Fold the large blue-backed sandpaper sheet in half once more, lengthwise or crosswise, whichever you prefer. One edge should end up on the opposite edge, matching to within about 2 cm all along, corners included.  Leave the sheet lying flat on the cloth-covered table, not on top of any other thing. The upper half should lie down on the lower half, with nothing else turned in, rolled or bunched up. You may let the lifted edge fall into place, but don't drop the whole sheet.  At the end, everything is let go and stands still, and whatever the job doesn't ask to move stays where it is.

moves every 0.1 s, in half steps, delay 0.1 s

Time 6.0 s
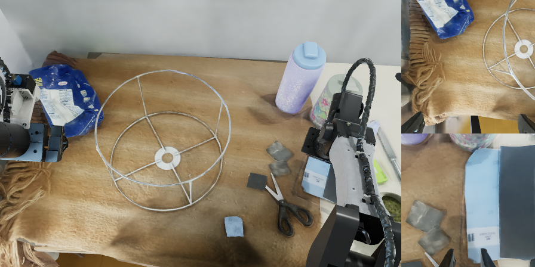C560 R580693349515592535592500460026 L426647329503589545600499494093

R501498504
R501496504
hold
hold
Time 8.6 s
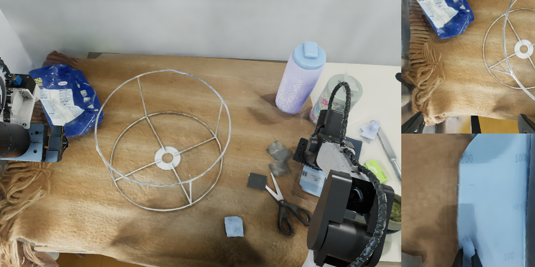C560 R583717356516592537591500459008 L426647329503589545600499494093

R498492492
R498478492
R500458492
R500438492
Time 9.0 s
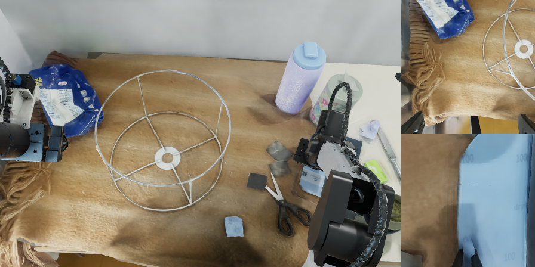C560 R583717356515592537592501460008 L426647329503589545600499494093

R506418492
R512404497
R510412506506500499492
R504432509508500498492
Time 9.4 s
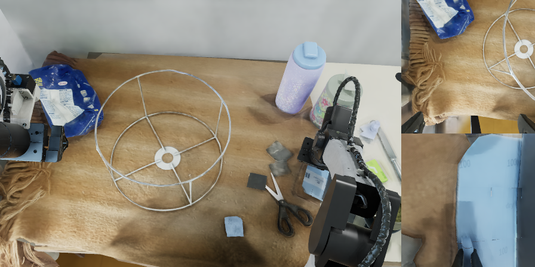C560 R584711353515593533591500460008 L426647329503589545600499494093

R498452509506500499492
R498460509506500499492
R499460513508500498492
R500458516510500498492
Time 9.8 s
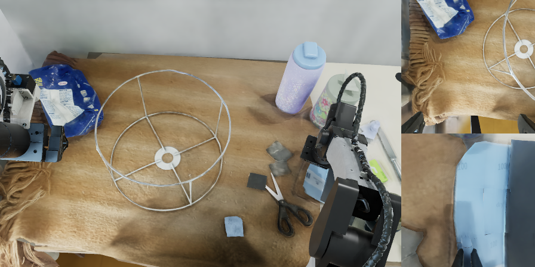C560 R585709352514594531591499459008 L426647329503589545600499494093

R500460516510500498492
R501468512508500498492
R500482508
hold
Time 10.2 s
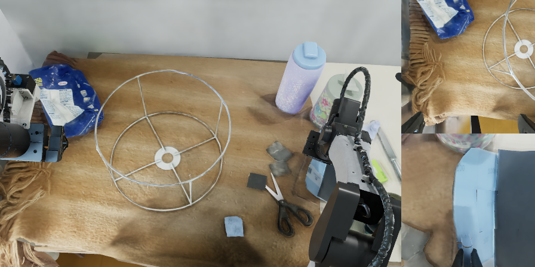C560 R585704354516592535591500459008 L426647329503589545600499494093

R498506499
R498506500
R500506500
R500506500
R498506500
R500504500
R500504500
R500504500
R500504500
R505492497
R513478493
R522468491
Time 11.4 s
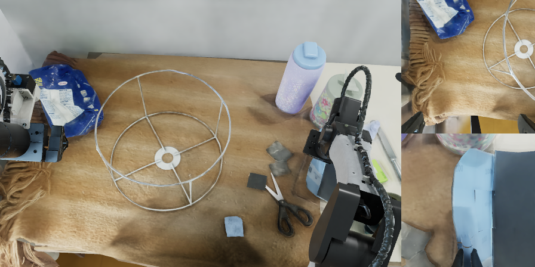C560 R585703354516592535591500459008 L426647329503589545600499494093

R530460489
R536460485
R535462483
R535468483
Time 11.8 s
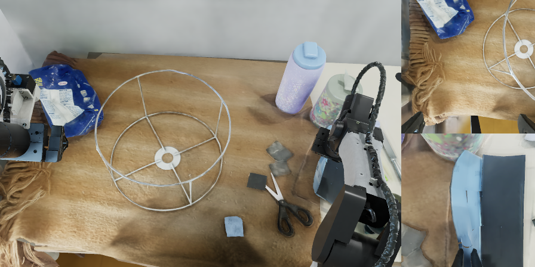C560 R590699353515593534591501458008 L426647329503589545600499494093

R537472483
R539478484
R540484486501494498492
R540494488501494498492
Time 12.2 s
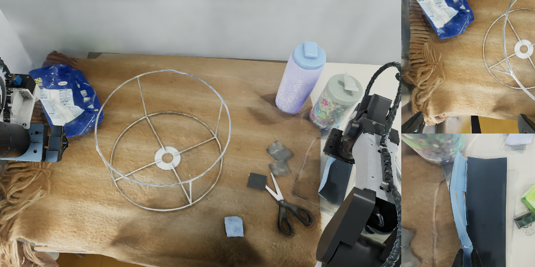C560 R596697351515593534590501457008 L426647329503589545600499494093

R538504489501494498492
R537514491
R535524494
R534534494
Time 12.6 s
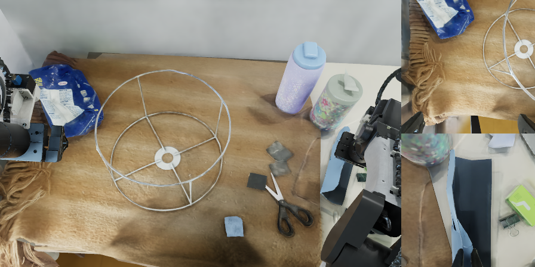C560 R602696348516592535591501458008 L426647329503589545600499494093

R534546494
R529554491
R524560490
R519562491
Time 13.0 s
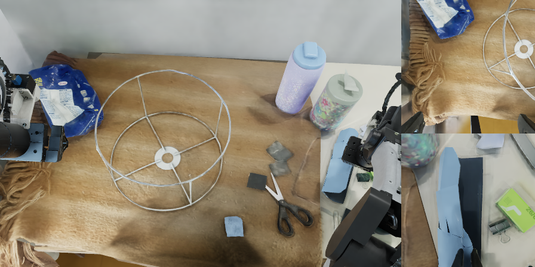C560 R607700347516592536591500458008 L426647329503589545600499494093

R515562494
R510548498
R506534499
R504522499
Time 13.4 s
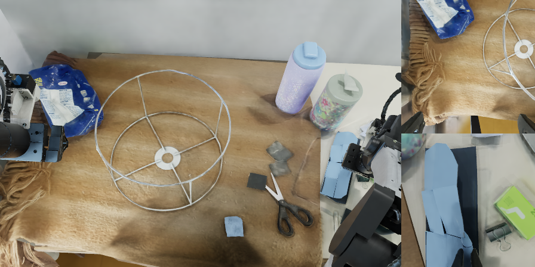C560 R609706346516592535591500458008 L426647329503589545600499494093

R501520498
R501522496
R501522496
R499520496
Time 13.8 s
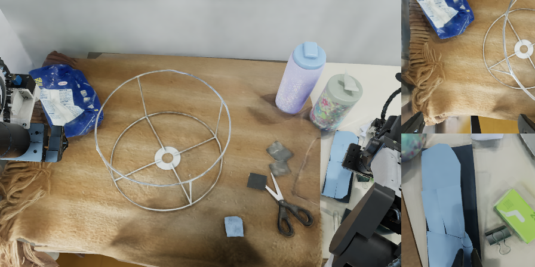C560 R610707347516592536591500459008 L426647329503589545600499494093

R499514496
R497508497
R498502499
hold
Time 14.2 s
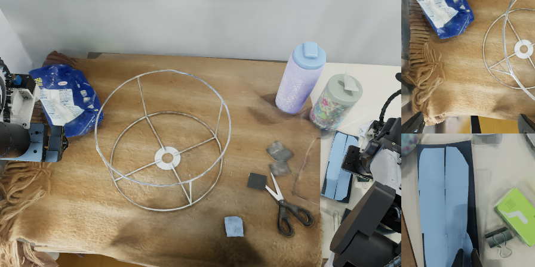C560 R610709346516592536592500460008 L426647329503589545600499494093

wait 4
R500500498498502500514
R498498499498502500511
R500486498500500500518
R500476498500500500509
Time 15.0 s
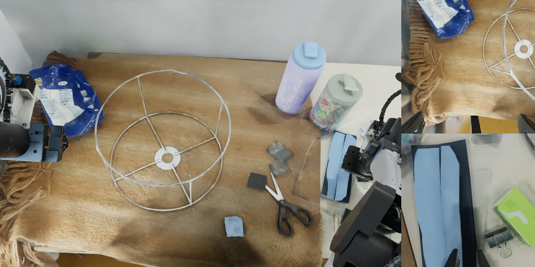C560 R610709346516592536592500460020 L426647329503589545600499494093

R492444494498500500515
R484414492500500500510
R468378485502500500524
R452348481505500497520
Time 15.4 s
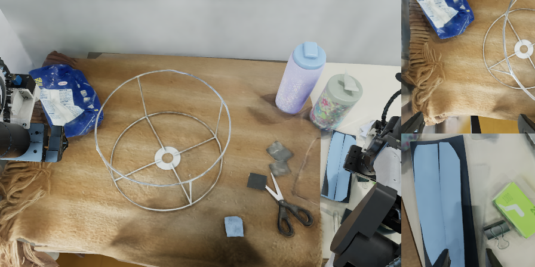C560 R609705344514594533591501459040 L426647329503589545600499494093

R439346476507500494529
R431360469505502495520
R443402466501504498529
R458432469500504498520
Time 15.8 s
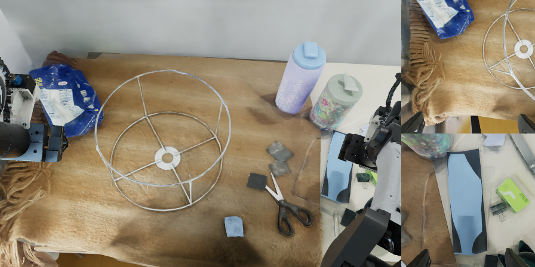C560 R600686342513592536592502462078 L426647329503589545600499494093

R479458480501506498510
R491466490503506495500
R497468497504504493500
R500468498504504493500
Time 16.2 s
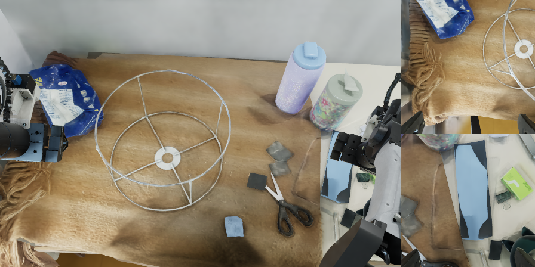C560 R597683339511593534592503461092 L426647329503589545600499494093

R500468498506504492500
R500468500506502492500
R500470502506502492500
R502480501505502495500
